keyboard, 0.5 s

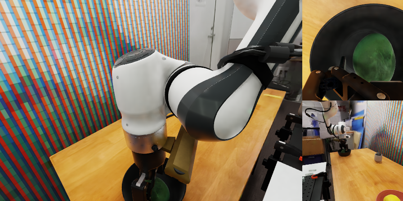R -23 379 250, 2 100 1, -37 2 -93, 88. Camera 424, -4 44 90, 100 8 0

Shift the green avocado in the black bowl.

> a1
